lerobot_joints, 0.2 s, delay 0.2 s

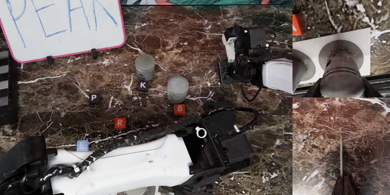R joints 10 116 69 -8 -3 -2, 476 -220 14, 55 13 -82, 22 -98 -1, 2. L joints -71 118 95 -67 -1 -59, 125 -69 65, -1 0 -100, -22 -98 0, 59. Camera 5 0 713, 48 2 -88, 1 -100 -2
{"right_j1.pos": 9.7, "right_j2.pos": 115.6, "right_j3.pos": 69.0, "right_j4.pos": -8.5, "right_j5.pos": -2.8, "right_j6.pos": -2.2, "right_grip.pos": 2, "left_j1.pos": -70.5, "left_j2.pos": 118.3, "left_j3.pos": 95.2, "left_j4.pos": -66.8, "left_j5.pos": -0.6, "left_j6.pos": -59.4, "left_grip.pos": 64}

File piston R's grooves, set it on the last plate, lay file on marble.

{"right_j1.pos": 9.6, "right_j2.pos": 116.0, "right_j3.pos": 69.0, "right_j4.pos": -8.4, "right_j5.pos": -2.9, "right_j6.pos": -2.3, "right_grip.pos": 30, "left_j1.pos": -70.3, "left_j2.pos": 118.7, "left_j3.pos": 94.3, "left_j4.pos": -66.1, "left_j5.pos": -0.8, "left_j6.pos": -59.2, "left_grip.pos": 82}
